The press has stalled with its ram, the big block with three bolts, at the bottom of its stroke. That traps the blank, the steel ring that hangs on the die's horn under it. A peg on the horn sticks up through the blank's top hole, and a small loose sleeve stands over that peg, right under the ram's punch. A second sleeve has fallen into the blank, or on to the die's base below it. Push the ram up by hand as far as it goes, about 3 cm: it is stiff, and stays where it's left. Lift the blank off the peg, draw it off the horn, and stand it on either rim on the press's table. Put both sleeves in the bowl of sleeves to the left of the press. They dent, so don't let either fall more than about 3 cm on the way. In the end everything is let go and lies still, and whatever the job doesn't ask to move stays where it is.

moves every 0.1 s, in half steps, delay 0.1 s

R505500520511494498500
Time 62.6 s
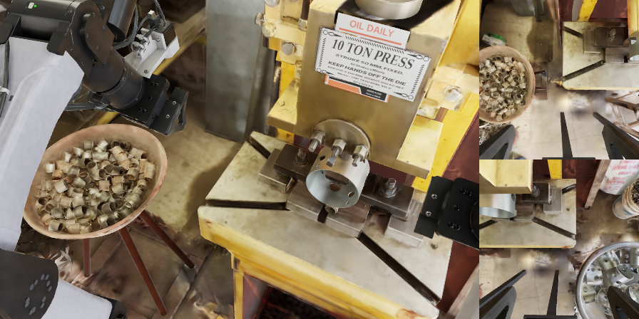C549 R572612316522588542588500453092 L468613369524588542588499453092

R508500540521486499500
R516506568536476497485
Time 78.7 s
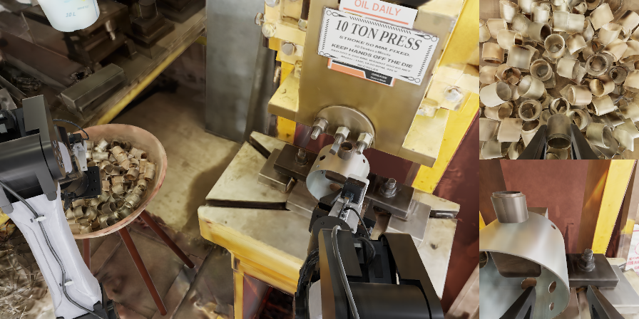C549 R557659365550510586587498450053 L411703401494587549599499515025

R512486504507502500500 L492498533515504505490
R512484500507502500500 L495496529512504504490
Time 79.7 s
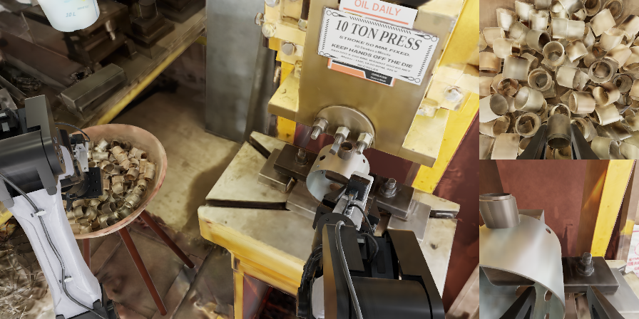C549 R559659366550509586586499450053 L410704404494585553599500513025

R502492499 L498494508
R500492500 L499494506
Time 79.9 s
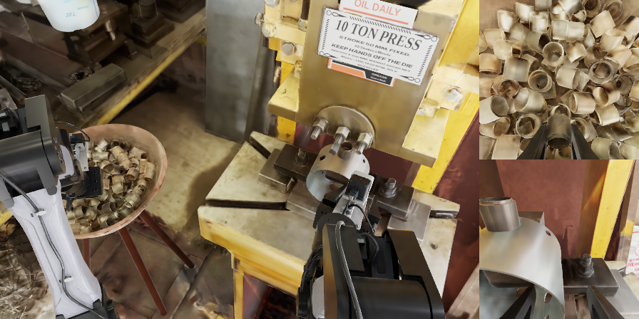C549 R559658366550508586586499450053 L410704404493584553599500513025

R500494500 L499494506
R500494500 L499494506
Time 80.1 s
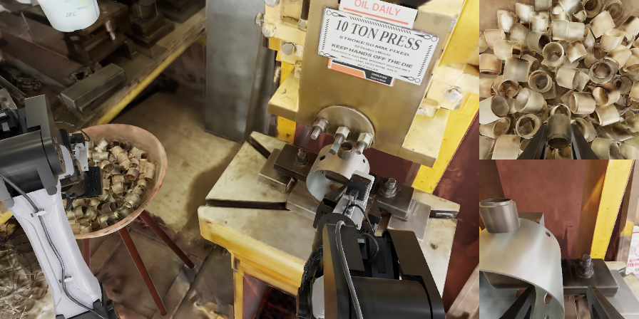C549 R559658366550508586586499450053 L410704405493584553599500513025

R500494500 L499494506
R500494500 L499494506
R500496500 L499494506
R500494500 L499496506
R500496500 L499496506
R500496500 L499496506
L500496504
L500496504
L500496504
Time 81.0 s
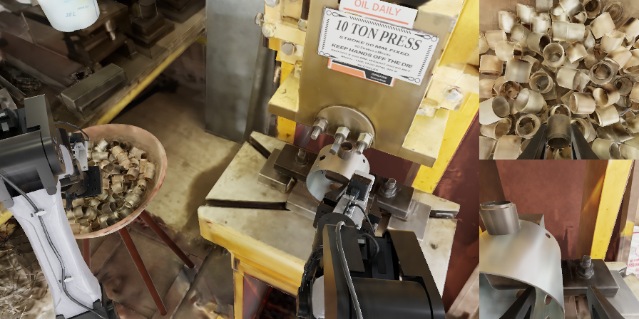C549 R559658366550508586586500450053 L409704405493584553599500513025

L502496503
L502498503
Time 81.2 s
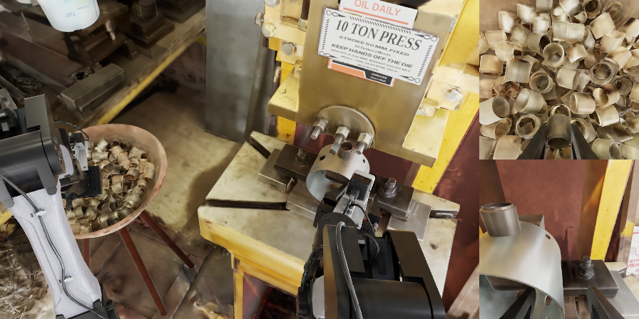C549 R559657366550507586586500450053 L409704405493584553599500513025

L500496504
R500502500500500500472 L499498503503500501519
R500502500500500500472 L499498503503500501519
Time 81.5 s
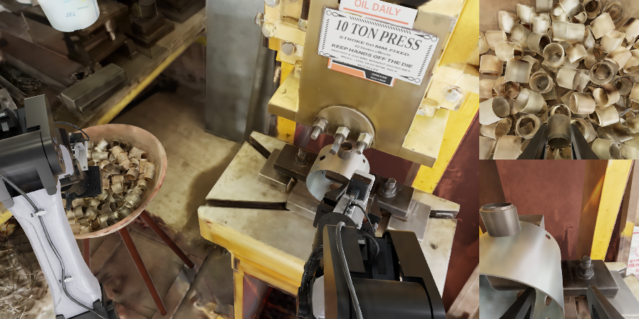C549 R559657366550507586586500450039 L409703405493584554599500513028

R500500500500500500486 L502500499500500500514
L505516478492500498500
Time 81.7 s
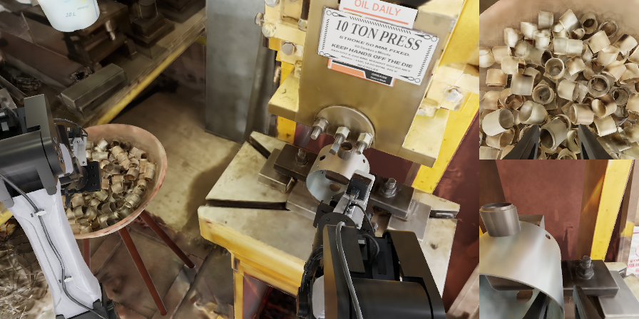C549 R559657366550507586586500450025 L408700409492580559599500512042

L509524469486498497500
L509524469486498497500
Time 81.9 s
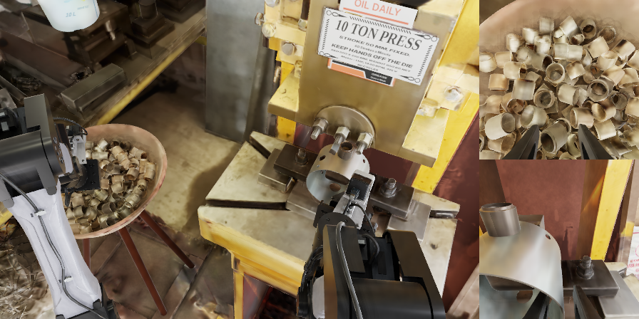C549 R559657366550507586586500450025 L408700409492580559599500512042

R500500500500500500475 L509524469486498497500
R500500500500500500475 L508524467486498497500
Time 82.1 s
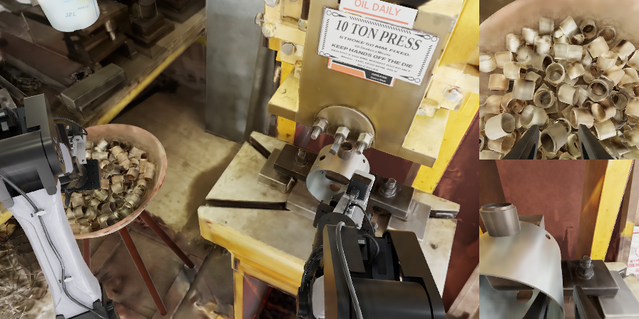C549 R559657366550507586586500450009 L408701409493580559599500512042

R500502500500500500492 L511510458483498496500
R500502500 L514492454482500494500
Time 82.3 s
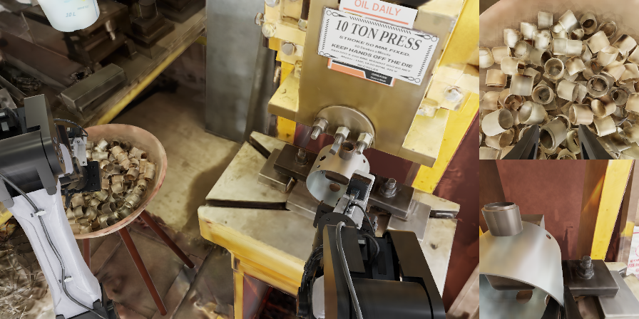C549 R559657366550508586587500450004 L409702407493582557599500512042

R500498500497500499500 L517450459488502496500
R500494500 L520408469496506498500
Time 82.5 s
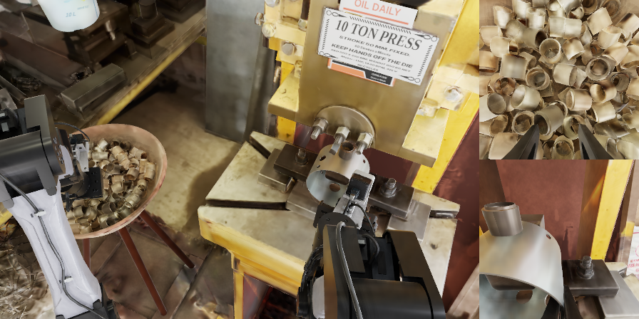C549 R559657366550508586587500450004 L411703402496586551599498512042

R500482500 L547374473511520498500
R501470502 L575362470521532496500
